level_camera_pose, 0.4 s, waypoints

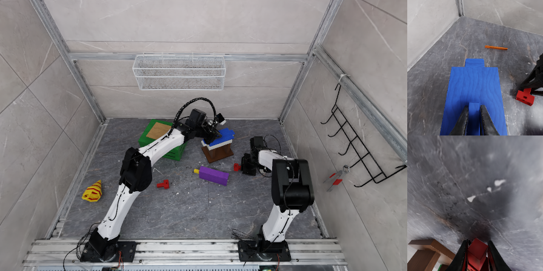R 215 858 511, -20 93 31, -16 28 -95, 20. L 86 727 625, 75 57 33, 40 0 -92, 12. Camera 877, 1 76 65, 100 -1 0
R554715378480593531484528405020 L522682406575557533540500408012

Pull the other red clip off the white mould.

R554715378480593531484528405034 L521680406575557533540500408006
